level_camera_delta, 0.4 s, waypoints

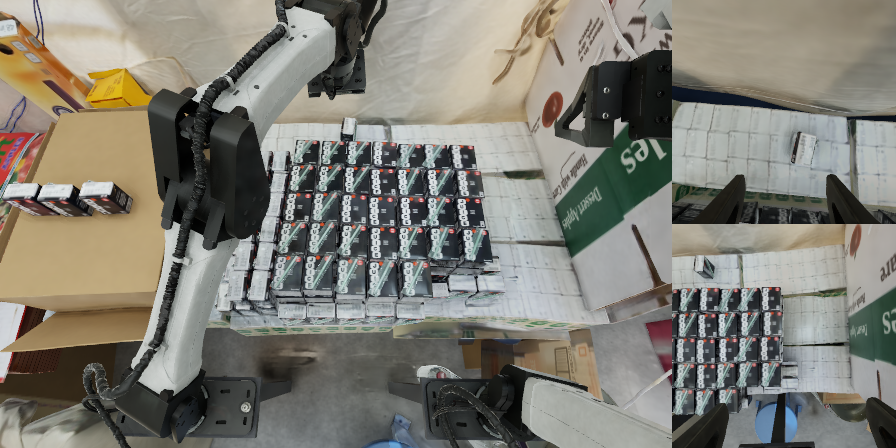R 283 250 230, 1 89 46, 100 0 -3, 94. L -7 445 521, -3 83 56, 100 -1 8, 56. Camera 642, -1 90 43, 100 1 0

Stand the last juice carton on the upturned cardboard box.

R500500500500500500500 L530574505490531503501
